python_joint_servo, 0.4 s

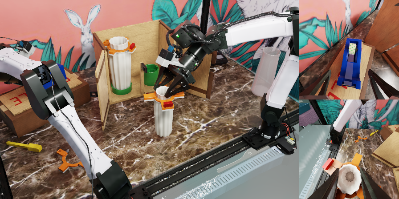R joints 47 82 64 -28 -43 -34, 176 42 216, -14 84 -53, 99 14 -4, 49. L joints 20 136 132 -62 50 60, 541 359 169, 50 -64 -58, -78 -62 1, 92. Camera -474 480 797, 67 -40 -62, -51 -86 0
right.servo_j([0.816, 1.438, 1.113, -0.492, -0.751, -0.589])
right.gripper.move(0.049)
left.servo_j([0.350, 2.369, 2.300, -1.087, 0.873, 1.054])
left.gripper.move(0.092)

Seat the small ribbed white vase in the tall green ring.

right.servo_j([0.855, 1.245, 0.972, -0.313, -0.420, -0.232])
right.gripper.move(0.035)
